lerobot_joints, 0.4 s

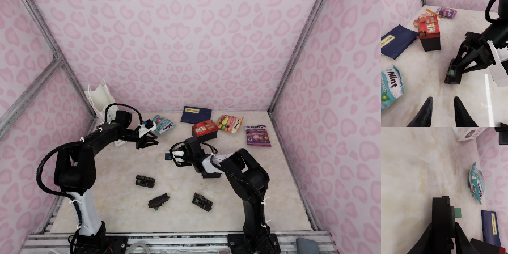R joints 35 114 59 19 -8 -62, 406 7 49, 57 57 -59, 74 -6 67, 30. L joints -7 114 85 -34 53 57, 431 116 129, 16 -82 -54, -98 -21 2, 32. Camera -121 -61 880, 65 0 -76, -1 -100 -1
{"right_j1.pos": 34.7, "right_j2.pos": 113.6, "right_j3.pos": 58.9, "right_j4.pos": 18.9, "right_j5.pos": -8.2, "right_j6.pos": -62.0, "right_grip.pos": 32, "left_j1.pos": -6.8, "left_j2.pos": 114.4, "left_j3.pos": 85.0, "left_j4.pos": -34.1, "left_j5.pos": 53.1, "left_j6.pos": 57.1, "left_grip.pos": 35}

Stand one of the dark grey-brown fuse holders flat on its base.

{"right_j1.pos": 34.5, "right_j2.pos": 114.6, "right_j3.pos": 58.8, "right_j4.pos": 21.1, "right_j5.pos": -8.5, "right_j6.pos": -62.3, "right_grip.pos": 0, "left_j1.pos": -6.8, "left_j2.pos": 114.4, "left_j3.pos": 85.0, "left_j4.pos": -34.1, "left_j5.pos": 53.1, "left_j6.pos": 57.1, "left_grip.pos": 34}
